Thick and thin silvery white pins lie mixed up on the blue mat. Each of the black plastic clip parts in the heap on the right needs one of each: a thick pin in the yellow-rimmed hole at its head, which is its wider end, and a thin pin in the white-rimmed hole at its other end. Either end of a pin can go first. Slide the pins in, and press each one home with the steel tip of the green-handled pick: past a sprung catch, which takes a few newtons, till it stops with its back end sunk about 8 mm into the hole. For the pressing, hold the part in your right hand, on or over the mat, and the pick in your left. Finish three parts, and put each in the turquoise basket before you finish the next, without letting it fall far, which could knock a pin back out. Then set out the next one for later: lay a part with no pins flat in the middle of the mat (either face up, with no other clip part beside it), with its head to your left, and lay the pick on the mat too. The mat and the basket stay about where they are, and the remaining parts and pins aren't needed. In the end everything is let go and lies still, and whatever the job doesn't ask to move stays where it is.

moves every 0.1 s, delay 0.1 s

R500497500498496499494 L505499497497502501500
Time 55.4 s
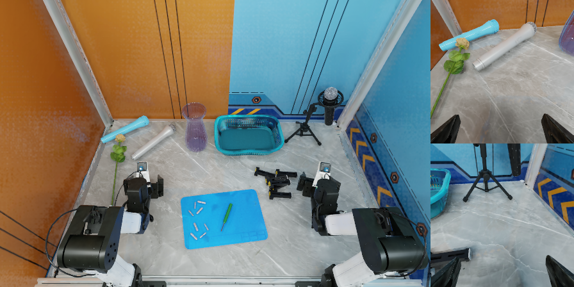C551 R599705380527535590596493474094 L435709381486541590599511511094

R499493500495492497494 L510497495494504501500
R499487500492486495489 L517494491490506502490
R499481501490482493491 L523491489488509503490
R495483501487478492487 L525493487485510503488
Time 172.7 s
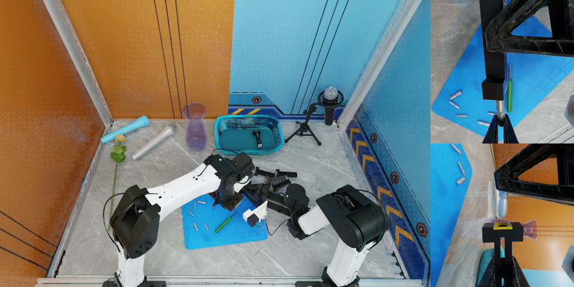C551 R525699362413510549493401508016 L513699347511599510570500428007

R498497499 L498498501
R500498501 L498498501
R501499501 L498498501
R501499502 L498498501
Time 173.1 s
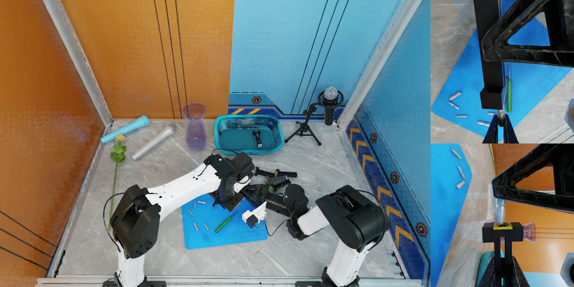C551 R524698361413510548493401508016 L513699347511599510569499428007

R501499501 L498498501
R501499502 L498498501
R501499502 L498498501
R501499501 L498498501
R501499501
R501499502
R501499502
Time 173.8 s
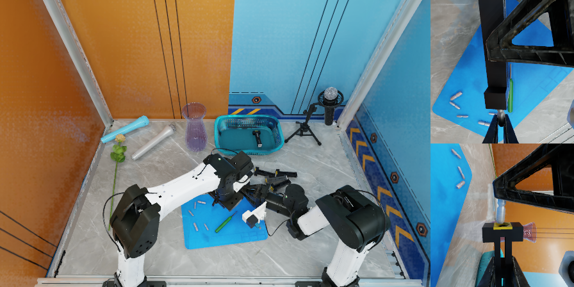C551 R524698361413510548493401508016 L513699348511599510569499428007

R501499501
R501499501
R501499501
R501499501
R501499502
R501499502
R501499501
R501499501
R501499502
R501499501
R501499501
R501499502
R501499502
R501499501
R501499501
hold
R498499499501500500490
R496498497501499500490
R494499495501498500490
R493499495501498500490
R493499494501498500490
R493499494501497500490
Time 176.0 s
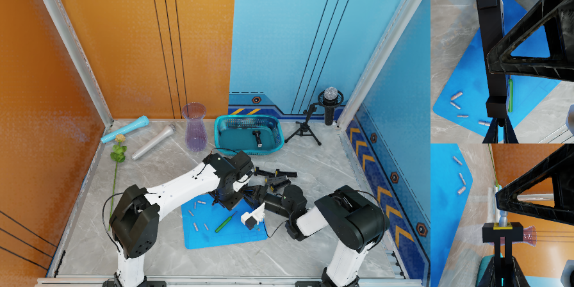C551 R522698359411510545493401508016 L513698348512599510569499428007

R494499494501497500490 L503498503502500499494
R494499493500496500490 L506497507504500498494
R494499492500496500490 L507497508504500497494
R493499490500495500490 L509496511505500496494
R492500487500493500490 L512495513506500494494
R492500487500493500490 L513494514507500494494
R490500484500491500490 L516493517508500493494
R489500482500490500490 L518492520509499492494
R489500481500490500490 L519491520510499491494
R488500479500488500490 L521490523511499490494
R487501477499487501490 L523489525511499489494
R486501475499487500490 L525488526512499489494
R485502473499486500490 L527487528513499488494
R484502472499485501490 L529486530514499487494
R484502470499484501490 L530485532515499486494
R484502470499484501490 L530485532515499486494
R484502470499484500490 L530485532515499486494
R484502470499484500490 L530485532514499486494
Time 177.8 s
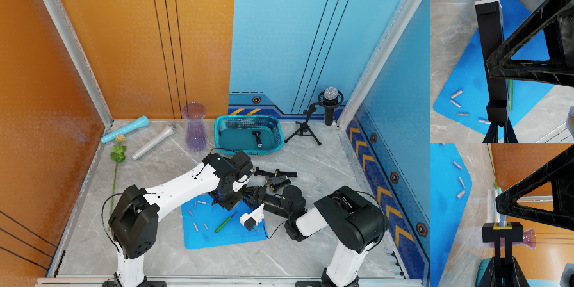C551 R521698358411509544493401507016 L512698347511599509569499428007

R484502470499484500490 L530485532514499486494
R484502470499484500490 L530485532514499486494
R484502470499484500490 L530485532514499486494
R484502470499484500490 L530485532514499486494
R484502470499484500490 L530485532514499486494
R488502478499488500490 L523489524511499490494
R493501486500492500490 L516493515507500493494
R497501494500496500490 L509498508503500496494
R501501501501500500490 L501502500500500500494
R501500502 L501501500500500500516
R502500502501501500490 L501501501501500500516
R509500509501504500490 L501501501501500500513
R517501515501507500490 L501501501
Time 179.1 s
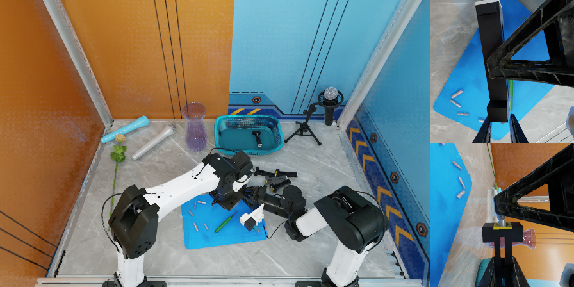C551 R521698358411509544493400507016 L512698347511599509569499428021

R527501523501510500490 L498499499
R537501530500513500490 L496498496
R531502525500511499490 L495498495
R532502523500511499490 L490502495500497501500
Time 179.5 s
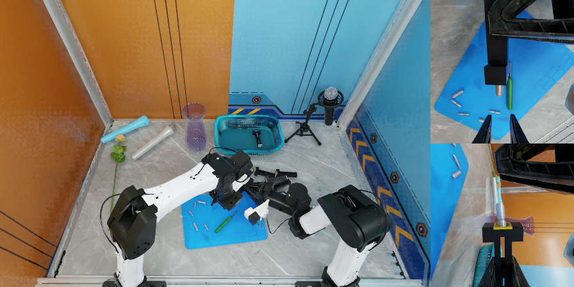C551 R529698365416509553494400507016 L512696347513599511569499428021

R533502522500511499490 L485508496499493501500
R530502520500510499490 L485511497499493502500
R520503513482509512490 L481514504500486500500
R508503505465507526490 L478517510501480499500
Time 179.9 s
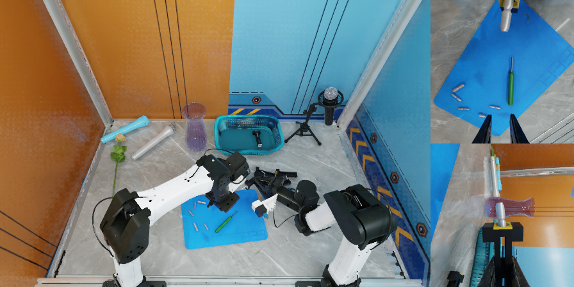C551 R538697371422509561496400509016 L509696346513599511572499430021

R505503503450507538490 L473520513501475498500
R505503503442508544490 L473520515501473497500
R504503503439508547490 L474520516502473497500
R504503503437508549490 L474520517503472497500
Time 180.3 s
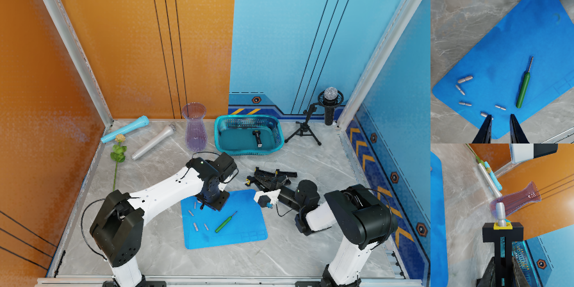C551 R538697371422509562528417548016 L501701349513598513585496448021

R505503503436508549490 L474520517503472497500
R505503503435509549490 L474520517503472498500
R504503503435509550490 L474520517503472498500
R504503503435509550490 L473520517503472498500
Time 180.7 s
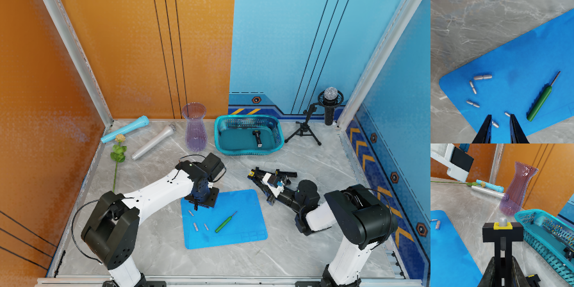C551 R538697371422510561558478578016 L493706353512598518596493471021

R505502503438508548490 L475522513502475499500
R505502503443508544490 L479522510501479500500
R504502503453507536490 L485520507500484501500
R504502503462506529490 L489520504499489503500
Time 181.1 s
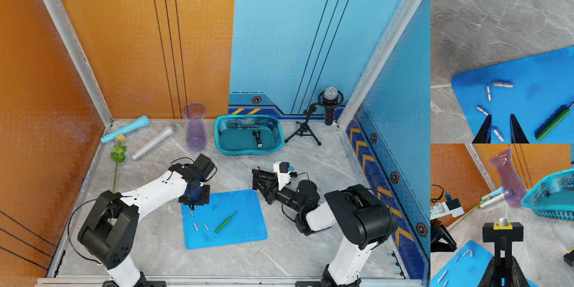C551 R538697371421511560557548566016 L487711356510597521599491493021

R504502503469505523490 L490521501497493504500
R504502503475504519490 L491524498496495505500
R504501503479504516490 L490526496495496506500
R505501503482504514490 L490526496494497506500
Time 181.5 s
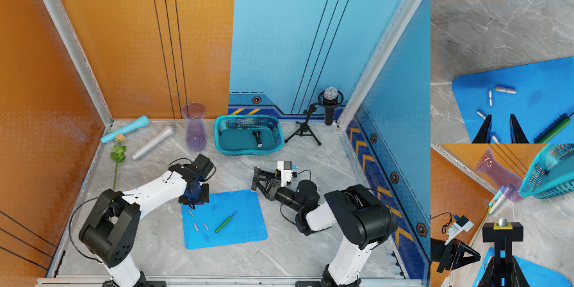C551 R538697371421511560544578544016 L486712358510597522600490499021

R504501503483504513490 L490525496495497507500
R504501503484504513490 L490525496494498507500
R504501503471505522490 L490521496496498506500
R504501503459506532490 L491517496496498505500
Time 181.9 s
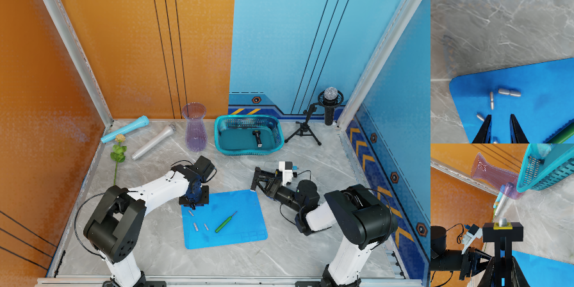C551 R538697371421511560533590528016 L486716357507598518600493500021

R504501503466506527490 L491514497497498504500
R504500503478504518490 L491514497497498505500
R504501503489503509490 L492514497497498505500
R504501503495502504490 L492514496497498505500
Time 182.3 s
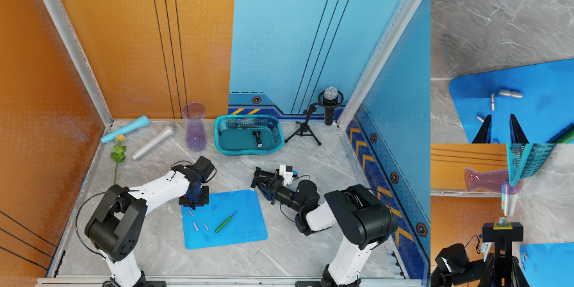C551 R538697371420510560512599499016 L486716357507598518600493500021

R504501503498502501490 L492514497497498505500
R504501503 L492514496497498505500
R505501503 L492514496497498505500
R504500503 L492514497497498505500
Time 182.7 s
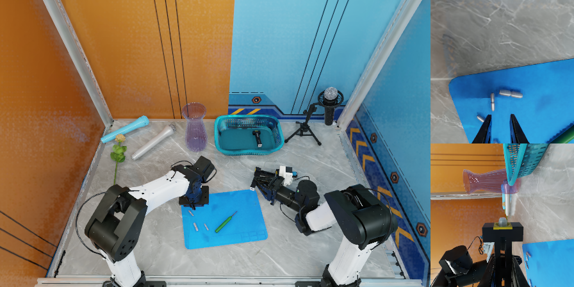C551 R538697371420510560509599494016 L486716357507598518600493500021

R504500503 L492514497497498505500
R504500503 L492514496497498505500
R504499503 L492514496497498504500
R504499503 L492514496497498504500
R504499503 L492514496497498504500
R504499503 L492514496497498505500
R504499503 L492514496497498505500
R504499503 L492512497498498504500
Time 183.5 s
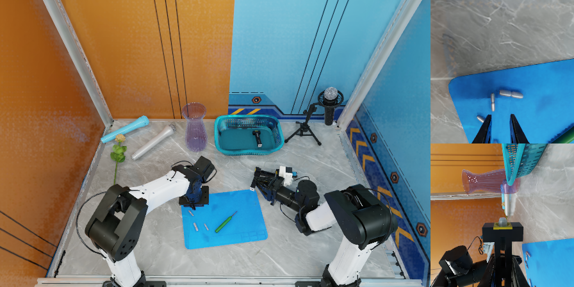C551 R538698371420511560509599493016 L485717357506598518600493500021

R504499503 L493511497498499504500
R504499503 L493510497498499504500
R504499503 L493510497498499504500
R504499503 L493510497498499503500
R504499503 L493510497498499503500
R504499503 L493510497498499503500
R503499503 L494510496498499503500
R503499502 L494509496498499503500
R503499502 L495508497498499503500
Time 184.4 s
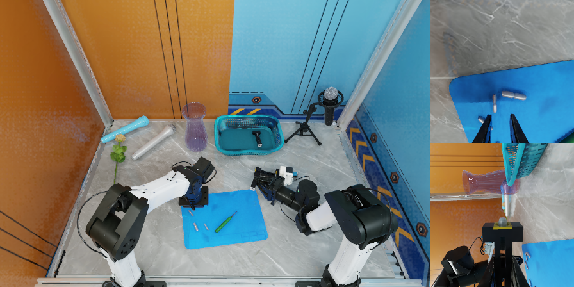C551 R539698372421511560509599493016 L485718357506598517600494501021

R503499502 L495507498499499503500
R503499502 L496507498499499503500
R503499502 L494509497498499503500
R502499502 L493511496497499504500
R501499502 L493513496497499504500
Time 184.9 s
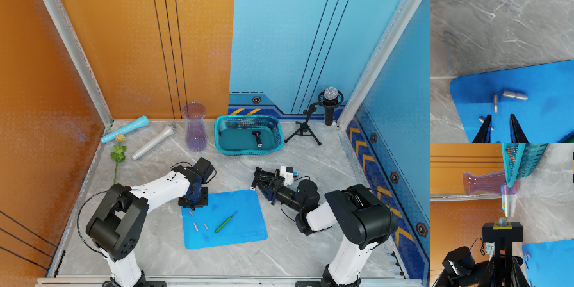C551 R539698372421511560509599493016 L485718357505598517600495501021

L493514496496499504500
L493514496496499504500
L493514496496499504500
L494514495496500504500
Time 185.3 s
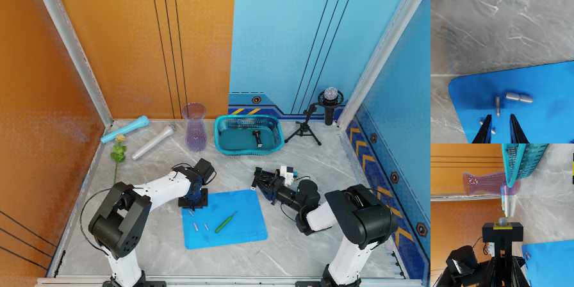C551 R539698372421511560509599494016 L484721356503599515600496501021

L494514495496500504500
L494514495496500504500
L494513495496500504500
L494513495496500504500
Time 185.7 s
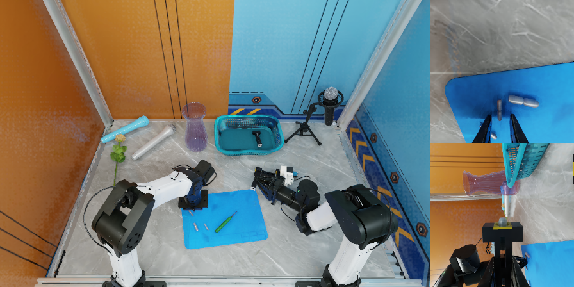C551 R539698372421511560509599494016 L483723356502599513600498501021

L494513495496500504500
L494514495496499504500
L500500500500500500500
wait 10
R500500500500504500490 L500500500500500500478
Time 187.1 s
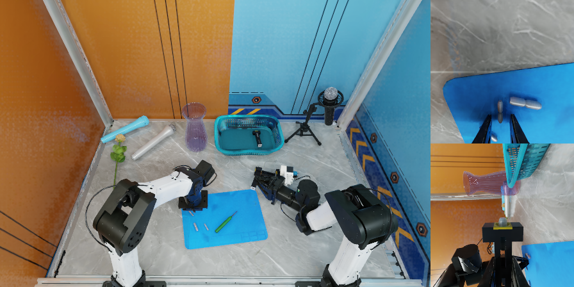C551 R539697372421511560509599494016 L483724356501599512600498501021

R500500500500508500490 L500500500500500500478
R500500499500514501490 L500500500500500500493
R500500497500518501490
R501500497500522501490
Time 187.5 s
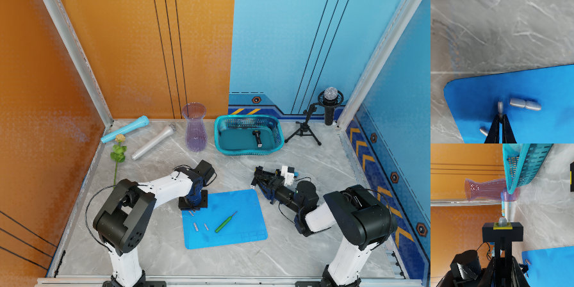C551 R539698373426511567510599494016 L483723356501599512600499501004

R505499500500524501490
R508498502500526502490 L500493499
R510499502500527502490 L500485499
R511500501499528502490 L502472499500508500497
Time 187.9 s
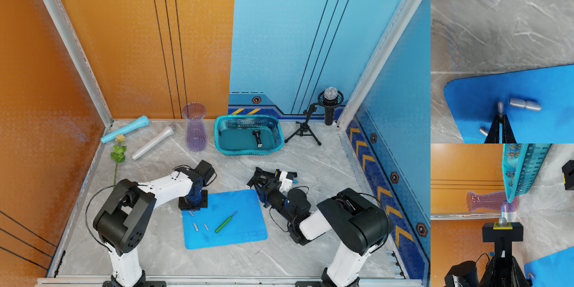C551 R537697372438511578509599494016 L483723356501599512600499501004

R512501501499528501490 L505458499501516499497
R513502501499521501490 L516455495502523499497
R513502502499515501490 L525460488501527499497
R511502502499509501490 L533470482499529501497
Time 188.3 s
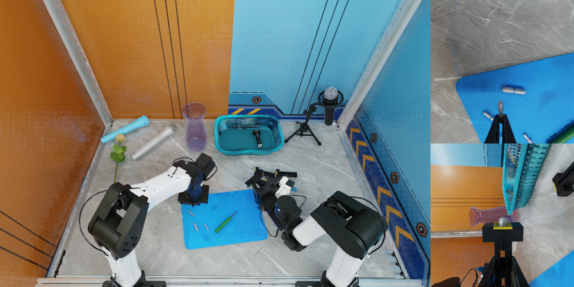C551 R538697372458510590508599493016 L486713357504599515599498489004

R506502500499505501490 L537475478498530501497
R503502499 L525483483498521501497
R501502498 L525485484498520501497
R500502498 L527486483498521502497
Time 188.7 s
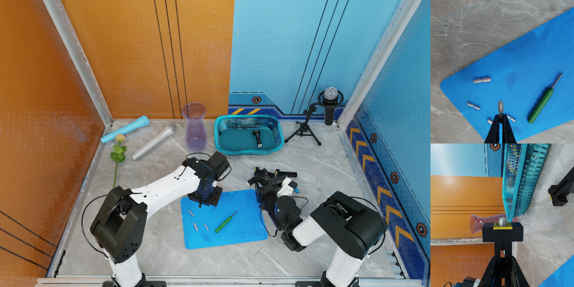C551 R540697373464510593507599492016 L496705353507599515593498464004

R499502498 L523488487498517502497
R490502492499497501490 L527487486499519501497
R483502488499494501490 L524489486498519502497
R480502487499493501490 L523490487498518502497
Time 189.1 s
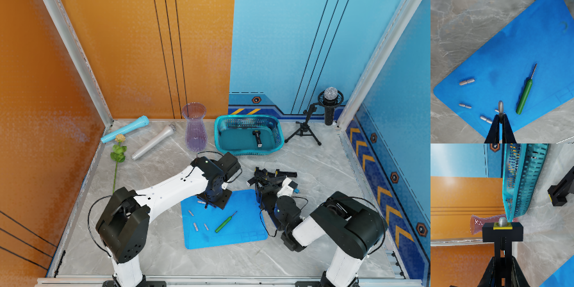C551 R539697372464510593507599492016 L504701350509599514586500448004

R481502486499493501490 L520493491498514501497
R482502486499493501490 L514497494498509501497
R482502486499494501490 L510499497498506501497
R485502488499494500490 L509499498498505501497
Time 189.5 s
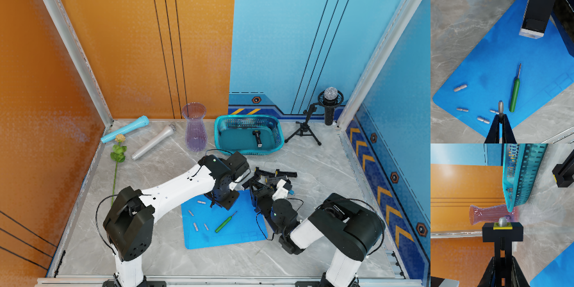C551 R534697369458510590507599492016 L509698349510599514579500439004

R488502490499495500490 L509499497498505501497
R490502491499496500490 L509499497498504500497
R489502491499496500490 L509499497498504500497
R489502490499495500490 L509499497498504500497
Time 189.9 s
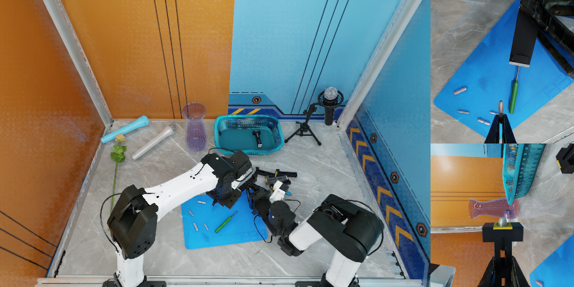C551 R530697367455510589507599493016 L511698350510599513578501437004

R490502491499496500490 L509499497498504500497
R492502493499497500490 L508500496498504500497
R494502494 L506501495498503500497
R496502496 L505501495498503500497
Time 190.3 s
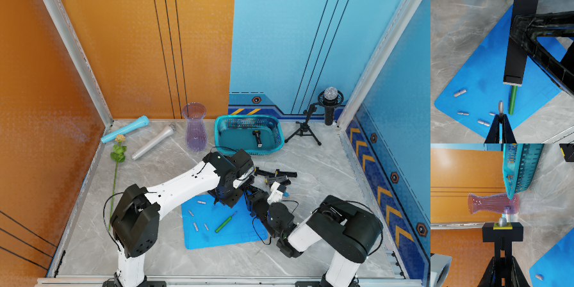C551 R528697365452510587507599493016 L512698350510599513577501436004

R497502497 L505501495499503500497
R497502497 L505501495
R497502497 L505500495
R497502497 L505501496
R498502497 L504500496
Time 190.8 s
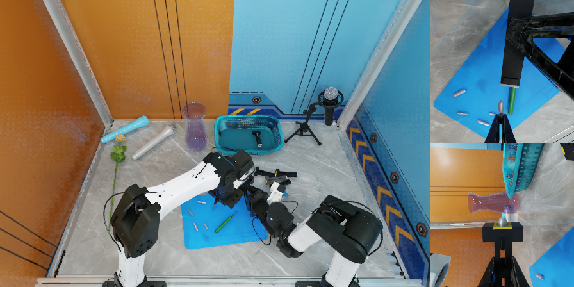C551 R528697365452510587507599493016 L512698350510599513577501436004

R499501498 L504501496
R499501498 L504500496
R500502498 L504501496
R500502499 L504500496
L504500496
L504501496
L504501496
R500502499 L504500496
R500502499 L504501496
L504501496
L504501496
L504501496
L504501496
L504500497
L503501498
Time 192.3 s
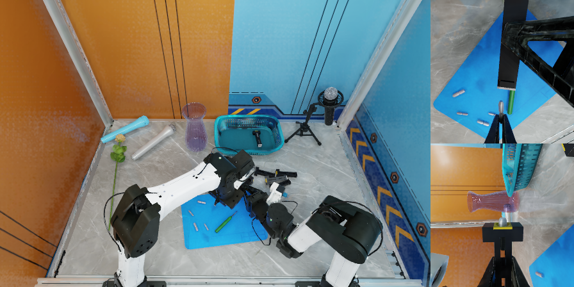C551 R527697364451510587507599492016 L513698349510599513576501435004

L502500499
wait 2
R498500497500499500490 L502499499
R495500495500498500490 L502499498
R494500494500497500490 L502499498
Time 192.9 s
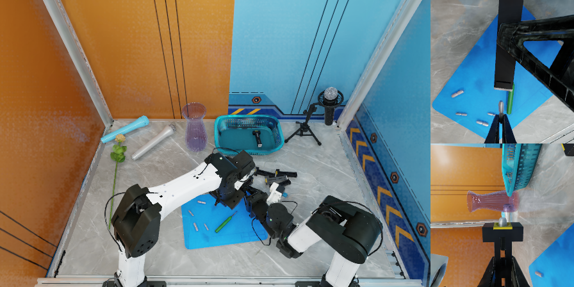C551 R527697364451510586507599492016 L513698349510599512575500434004

R494500494 L501500499
R496500496
R498500497
hold
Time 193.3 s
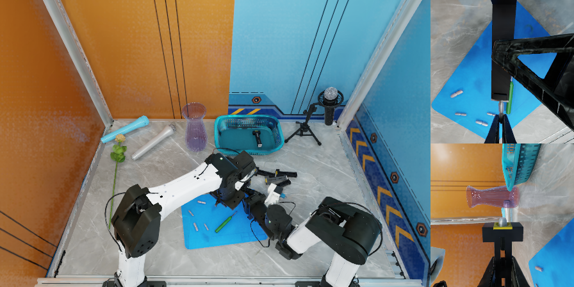C551 R525697362449510585508599492016 L513698349510599512575500434004

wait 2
R498500498500499500490 L501499500
R495500495500498500490
R493500493500497500490
R492500492500496500490
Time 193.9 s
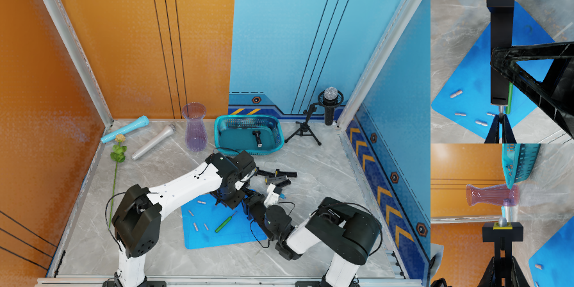C551 R524697361448510584508599493016 L514698349510599512575500434004

R492501492500496500490
R491500492500496500490
R491500492500496500490 L504498504501500498497
R492500493500496500490 L506497506503500497497
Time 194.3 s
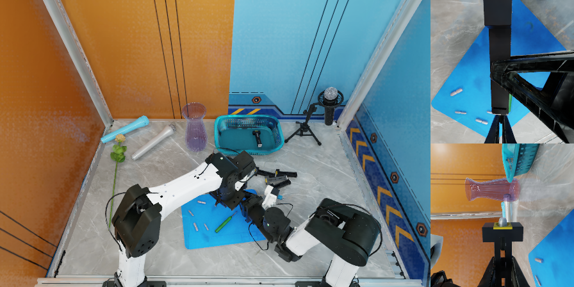C551 R522697359445510583508599493016 L513698348509599511575500434004

R493500495500496500490 L507497507503500496497
R492500494500495500490 L509496509504500495497
R490500492500494500490 L512495512506499494497
R489500491500493500490 L512494513506499494497
R487500490500492500490 L515493516507499492497
R485500488499491500490 L518491519508500491497
R485500487499490501490 L518491519509500491497
R483500486499489501490 L521490522510499490497
R481500484500488501490 L523489524511499489497
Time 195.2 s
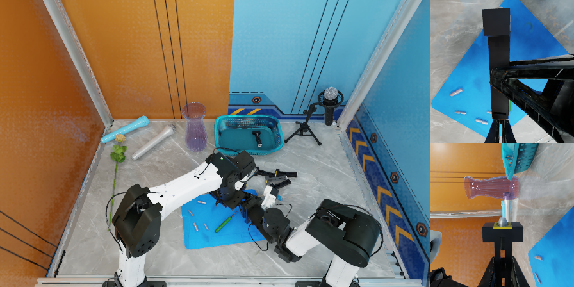C551 R521697359444511582508599492016 L513698348509599511575500434004

R480500483500487501490 L524487526512499488497
R478500482500486501490 L526486528512499487497
R477500480500485501490 L528485529513499486497
R475500479500484501490 L530484531514499485497
R476500479500484501490 L530484530514499486497
R476500479500484501490 L530484530514499486497
R476500479500484501490 L530484530514499485497
R476500479500484501490 L530484530514499485497
R476500479500484501490 L530484530514499485497
R476500479500484501490 L530484530514499485497
R476500479500484501490 L530484530514499485497
R476500479500484501490 L530484530514499485497
R482500485500489500490 L522488522510500489497
R489500491500493500490 L515492514507500493497
R496500497500497500490 L508496507503500496497
R502500503501501500490 L500500499500500499497
R503500503 L500500500500500499519
R503500503 L500500501500500500519
R512500511500504500490 L500500501500500500514
R520500518501507500490
